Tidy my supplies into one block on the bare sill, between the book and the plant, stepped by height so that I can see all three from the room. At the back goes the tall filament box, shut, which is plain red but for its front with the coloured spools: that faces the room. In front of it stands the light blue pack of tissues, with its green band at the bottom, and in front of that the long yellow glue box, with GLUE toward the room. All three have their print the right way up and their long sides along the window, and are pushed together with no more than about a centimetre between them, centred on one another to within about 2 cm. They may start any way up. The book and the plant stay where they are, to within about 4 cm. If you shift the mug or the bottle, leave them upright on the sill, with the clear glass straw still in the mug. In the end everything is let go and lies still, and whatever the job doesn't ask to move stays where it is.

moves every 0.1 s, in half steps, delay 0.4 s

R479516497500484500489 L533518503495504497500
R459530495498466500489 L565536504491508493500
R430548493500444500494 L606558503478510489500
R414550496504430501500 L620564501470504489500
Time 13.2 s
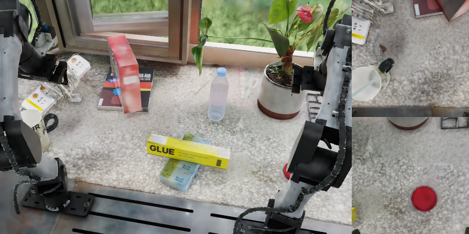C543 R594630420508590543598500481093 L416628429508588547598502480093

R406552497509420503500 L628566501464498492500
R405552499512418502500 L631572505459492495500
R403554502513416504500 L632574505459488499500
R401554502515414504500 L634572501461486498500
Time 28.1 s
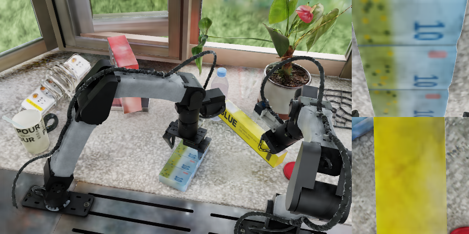C543 R570674414471588538582502558034 L511687416499600499589501455093

L497504505494500491500
L496506503493500485500
L495502505491500479500
L499490506492502475500
L505478507493502469500
L509474507493504467500
L509478505493504469500
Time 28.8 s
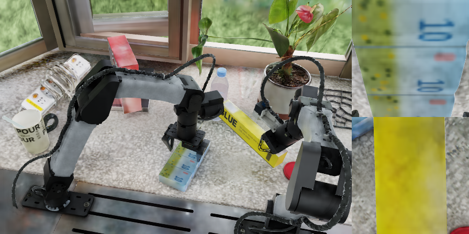C543 R570674414471588538582502558034 L509690416499600497590500456093

L511486504494504475500
L512494500497504480500
L512492498497504484500
L510494498500504486500
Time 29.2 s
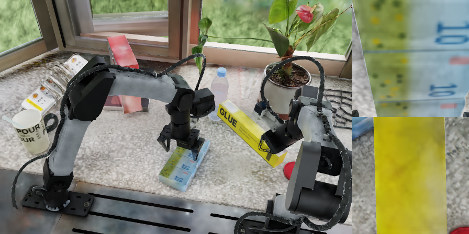C543 R570674414471588539582502558034 L508691418507600493590491457093

L508496499500504488500
L504496499500502490500
L504498499500502490500
L504500499500502490500
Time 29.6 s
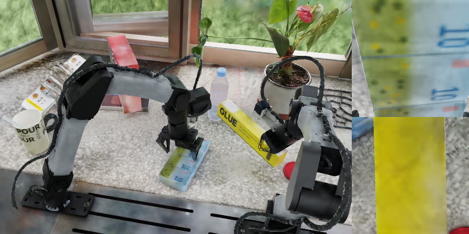C543 R570674414471588539582501558034 L508692418511599491589486457093

L504498499498502490500
L510494496498502490500
L515490493498502490500
L515490493499502492500
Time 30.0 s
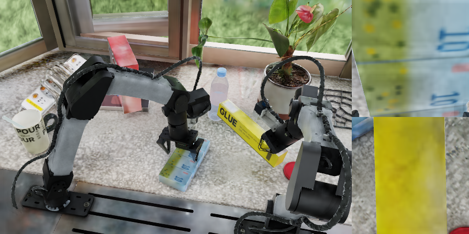C543 R570674414471588539582501558034 L508694418512599491589486457093

L519492491499502492500
L523492492499502492500
L523490492499502492500
L521494493502502498500
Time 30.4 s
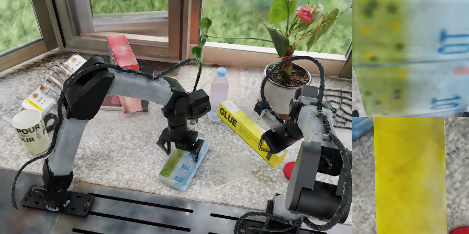C543 R570674414471588539582502558034 L508694418512599491589485457093

L515500493505500503500
L513504494506500509500
L507504495506500513500
L504504497508500515500
L500504498508500515500
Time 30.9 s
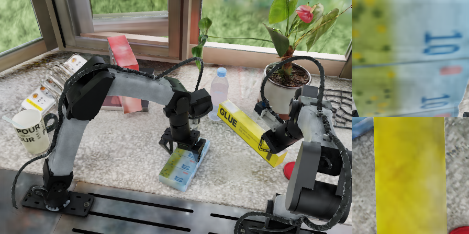C543 R570674414471588538582501558034 L510693417514599492588484456093

L500504498509500517500
L500504500509498517500
L498510500506498511500
L496514499505498507500
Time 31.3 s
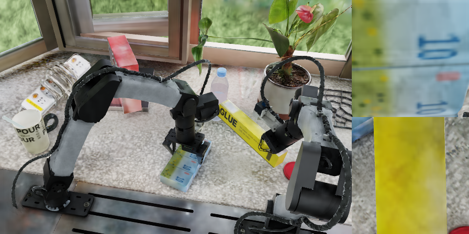C543 R570674414471588538582501558034 L512694417507600495589491455093

L494514499
L496518499
L495522497
L495526497
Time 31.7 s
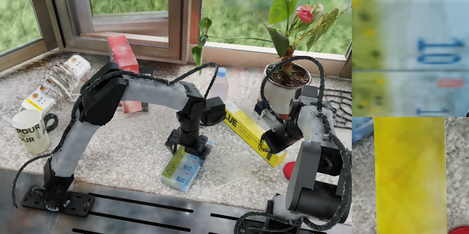C543 R570674414471588538582501558035 L513695417500600499589499455093

L495528497
L497530496
L497528496
L497522496
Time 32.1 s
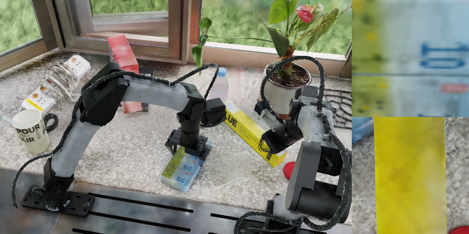C543 R570674414471588538582501558035 L513696417499600500589501455093

L497516496
L497512496500500500477
L495510495500500500477
L495510495498500500484
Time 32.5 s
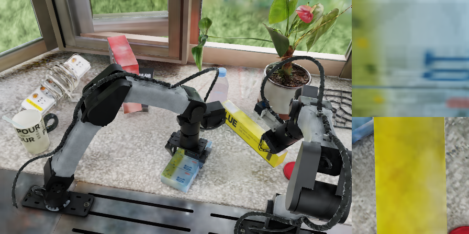C543 R570674414471588538582501558035 L512699417499600500590501455093

L495512495498500500487
L493510495498500502487
L493510493498500502487
L493510493
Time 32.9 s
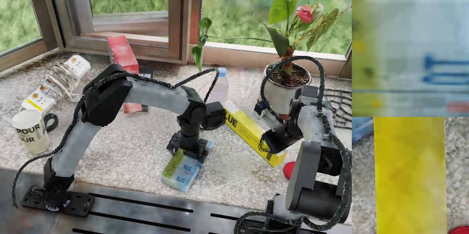C543 R570674414471588538582501558035 L513699417499600500590501455084

L493510495
L493510493
L493510495
L493510495
L493510493
L493510493
L493510495
L493478495
L493444495
L487398494507492491490
L483358495515482479490
L471342495528468461490
L461342496537458451490
L453364499540450445490
L465384508541446443490
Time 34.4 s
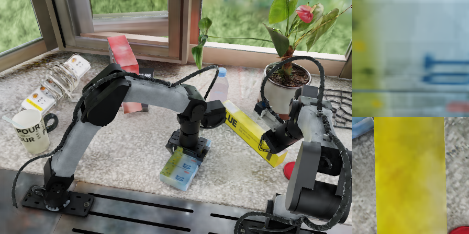C543 R570674414471588538582501558035 L511695417498600501590502457084

R464502514502484500490 L472396515542444436490
R430506530504470499490 L477394518544444434490
R383510543508450501490 L477388522543444428490
R363512553510442500490 L476382524545444426490
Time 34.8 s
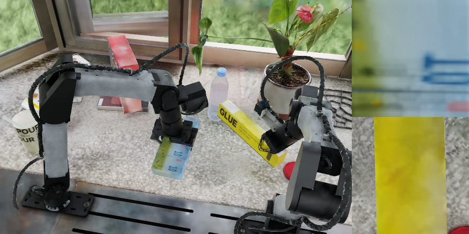C543 R570674414471588538582501558035 L502675413515597517596490473084

R351512557512438500490 L472384525544444424490
R347512557514438502490 L468384526542446424490
R347516555516440501490 L472394525537452429490
R346520551517442503490 L474402527532456436490
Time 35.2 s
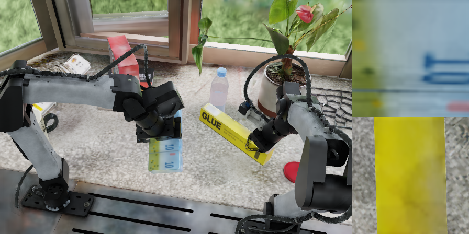C543 R557676416464588531568502573035 L495664412532586540594468491084

R364530548517452503490 L486424525523468454490
R380540546515462506490 L494442523517478467490
R434558515504478501490 L499456518510486476490
R476572488493488497490 L500464512509490480490
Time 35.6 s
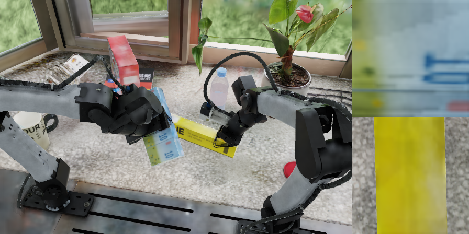C543 R532680423455588517538501593035 L490653412544565562582443501084

R497552482493496497490 L500466510507494483490
R503536481494496499490 L501466508506494485490
R500520488 L499470506504496487490
R499514492 L501478504503498491490
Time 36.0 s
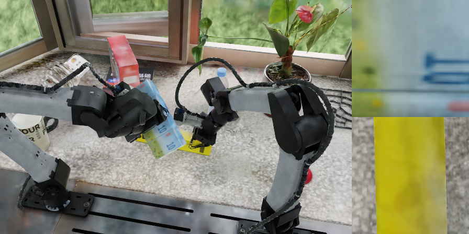C543 R515688427453587511519499598035 L489649414544556570576435505084

R498514490 L502484502501500494490
R500514488 L502490502
R500514488 L502496500
R500510490
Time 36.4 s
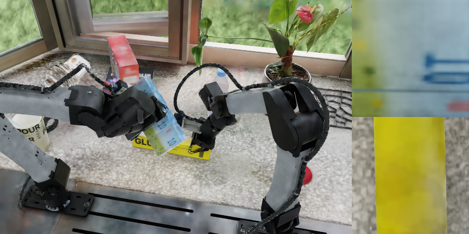C543 R515692426453588508519500598035 L488647414545553572572431505084

R497504494
R498500498
hold
hold
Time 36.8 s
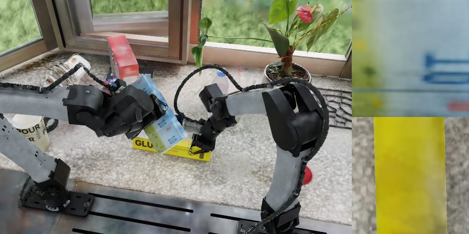C543 R516693425454588508518501598035 L489645415546551572571429505084

hold
hold
hold
R500506498
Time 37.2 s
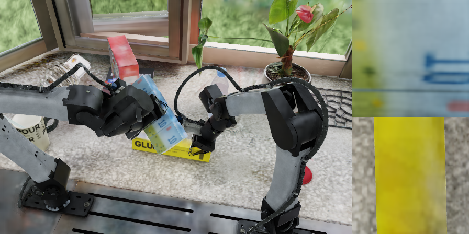C543 R516693425453588507517501598035 L489645415546551572571429505084

R498512498
R498516498
R498518500
R498516502
R496514503
R496514503
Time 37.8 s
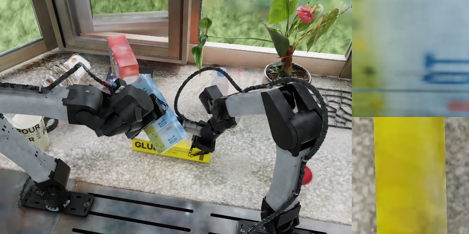C543 R516694425453588507517502599035 L489645415546551572571429505084

R500500500
hold
hold
hold
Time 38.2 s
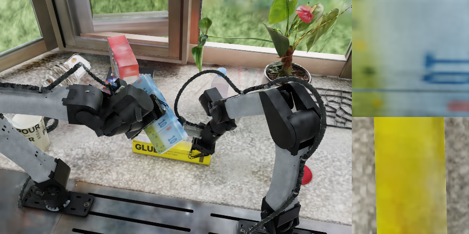C543 R516696424453588506517502598035 L489645414547551572571429505084

R500500500500500500528
R500500500500500500528
R502500500500500500521
R504502497
R506502497
R506502497
R504502497
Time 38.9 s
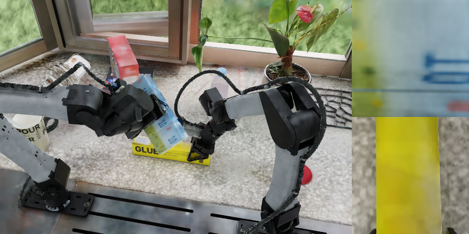C543 R515696425452587507517502599061 L489645414547551572571429505084

R504502497
R504502497
R520474497
R534448495
R547414492500500498517
R555388499504500499517
R546370482500510514509
R538368459494520527500
